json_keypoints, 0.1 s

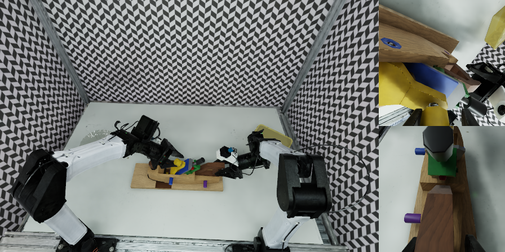R 282 -156 97, -2 86 -51, 100 2 -1, 45. L 288 4 138, 3 -76 -65, 52 -54 66, 39. Camera -110 -51 817, 65 2 -76, 4 -100 1
{"right": {"points": [284.7, -259.5, 158.4, 249.8, -157.0, 97.4, 314.6, -155.7, 97.0]}, "left": {"points": [283.8, 94.6, 216.1, 303.5, -12.4, 157.5, 272.5, 19.6, 118.6]}}

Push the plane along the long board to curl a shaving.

{"right": {"points": [284.8, -259.6, 158.4, 249.3, -157.0, 97.5, 315.2, -155.6, 97.1]}, "left": {"points": [287.1, 108.9, 200.7, 304.5, -2.8, 150.8, 265.3, 22.7, 114.9]}}
